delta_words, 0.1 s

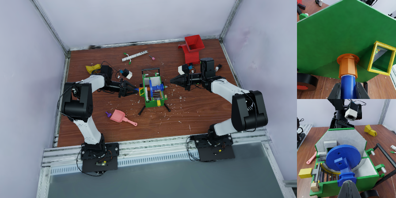R 111 751 494, -97 22 6, 5 -1 100, 0. L -92 817 479, 95 32 -2, 10 -38 -92, 18. Camera 936, -2 89 46, 100 2 0

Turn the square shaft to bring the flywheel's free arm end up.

R right 0 tipaway 0 L left 2 up 1 tipnear 3 close 18
